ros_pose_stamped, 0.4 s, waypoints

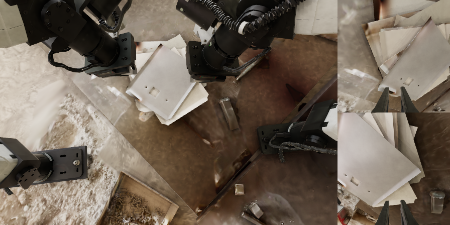R 156 -78 86, -3 27 -96, -6 -96 -27, 17. L 192 74 90, -1 -30 -95, -6 -95 30, 17. Camera -10 2 516, 21 -1 -98, -12 -99 -1
right_pose: {position: {x: 0.1562, y: -0.0783, z: 0.0861}, orientation: {x: -0.990, y: 0.029, z: 0.021, w: 0.136}}
right_gripper: {position: 0.0165}
left_pose: {position: {x: 0.1920, y: 0.0740, z: 0.0905}, orientation: {x: 0.988, y: -0.031, z: 0.001, w: 0.150}}
left_gripper: {position: 0.0168}

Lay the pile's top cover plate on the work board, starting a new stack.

right_pose: {position: {x: 0.1419, y: -0.0697, z: 0.0968}, orientation: {x: -0.965, y: 0.223, z: -0.029, w: 0.138}}
right_gripper: {position: 0.0155}
left_pose: {position: {x: 0.2100, y: 0.0684, z: 0.0984}, orientation: {x: 0.964, y: -0.221, z: -0.033, w: 0.141}}
left_gripper: {position: 0.0159}
